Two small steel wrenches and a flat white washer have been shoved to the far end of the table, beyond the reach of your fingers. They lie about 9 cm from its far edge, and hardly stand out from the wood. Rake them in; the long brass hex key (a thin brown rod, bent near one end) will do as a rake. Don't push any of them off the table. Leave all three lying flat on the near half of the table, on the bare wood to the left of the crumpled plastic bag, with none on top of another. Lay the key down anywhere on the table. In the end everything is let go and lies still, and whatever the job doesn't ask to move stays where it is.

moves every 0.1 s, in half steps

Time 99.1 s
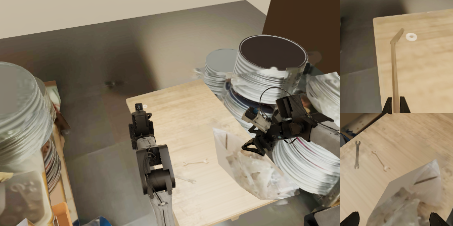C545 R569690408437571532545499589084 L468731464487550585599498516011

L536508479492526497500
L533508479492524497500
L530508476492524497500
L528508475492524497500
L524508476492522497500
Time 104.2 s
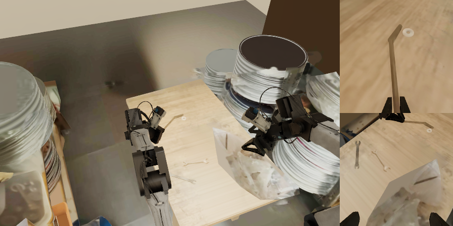C545 R569690408437571532545499589084 L494731455557555561575495435011

L580506447499542501500
L577506444499542501500
L575506443499540501500
L571506441501540501500
L567506440501540501500
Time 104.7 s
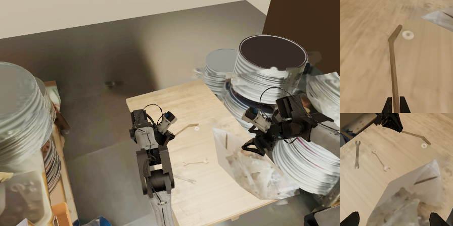C545 R569690408437571532545499589084 L506731445570555545558493419011

L561508437500538503500
L553508442501536504500
L540508455503528506500
L533508462504524507500
L526508466504520507500
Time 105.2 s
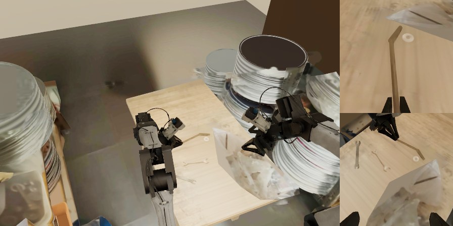C545 R569690408437571532545499589084 L514731437578553532542492410011

L524508468501518507500
L519506473500514508500
L516506476499512510500
L514508477499510510500
L511508477500510511500
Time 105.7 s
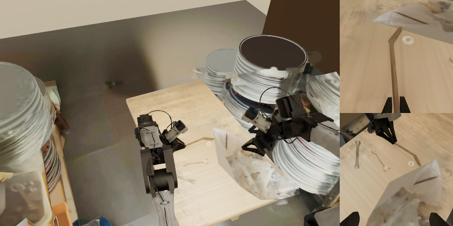C545 R569690408437571532545499589084 L517731433581552527536493407011

L510506482499498510500
L507502484497486511500
L506502486493474510500
L504500487486466508500
L499498490483464508500
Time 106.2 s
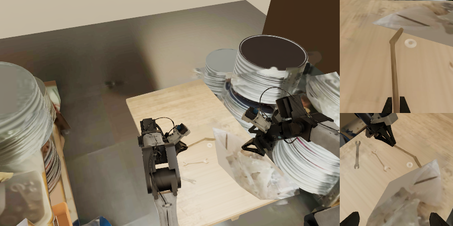C545 R569690408437571532545499589084 L519731431578550537543498410011

L496498493482464507500
L492498497484472507500
L489498497486480508500
L487498498489486508500
L487498498493490510500
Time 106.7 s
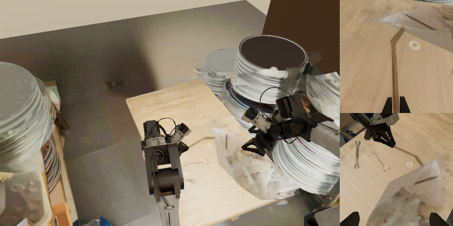C545 R569690408437571532545499589084 L520731431574552542553492415011

L487498498496492510500
L487498498496492510500
L487498498497492511500
L487498498497492511500
L487498498496494510500
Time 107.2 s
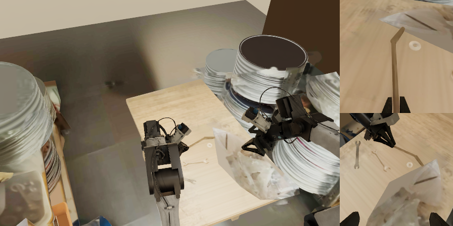C545 R569690408437571532545499589084 L520731431574552542553492416011

L487498498497494508500
L489496500499494510500
L489496500499494510514
L487498498499494510507
L486498500497494511500
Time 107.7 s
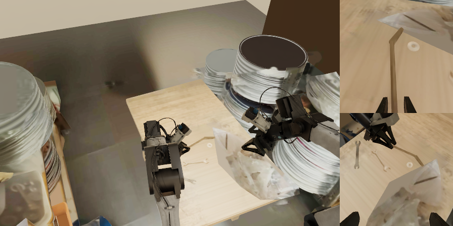C545 R569690408437571532545499589084 L520731430575552542553492415020

L484498501497492511500
L484498501499492510500
L484498501499492510500
L484498498496494510500
L484498498496494510514
